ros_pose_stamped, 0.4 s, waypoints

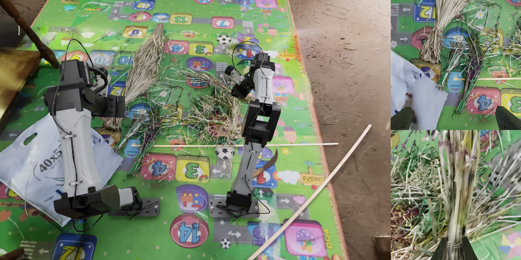R 505 -223 116, 26 41 -87, 80 -60 -4, 18. L 277 247 319, 47 1 -88, 0 -100 -1, 92. Camera -117 -45 915, 47 0 -88, 1 -100 0
right_pose: {position: {x: 0.5052, y: -0.2227, z: 0.1159}, orientation: {x: -0.867, y: -0.429, z: -0.216, w: 0.130}}
right_gripper: {position: 0.0181}
left_pose: {position: {x: 0.2767, y: 0.2470, z: 0.3186}, orientation: {x: -0.970, y: 0.003, z: -0.244, w: 0.004}}
left_gripper: {position: 0.0922}

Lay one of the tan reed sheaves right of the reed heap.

right_pose: {position: {x: 0.4638, y: -0.3760, z: 0.1345}, orientation: {x: -0.946, y: -0.180, z: -0.263, w: 0.063}}
right_gripper: {position: 0.0000}
left_pose: {position: {x: 0.2768, y: 0.2470, z: 0.3188}, orientation: {x: -0.970, y: 0.003, z: -0.244, w: 0.004}}
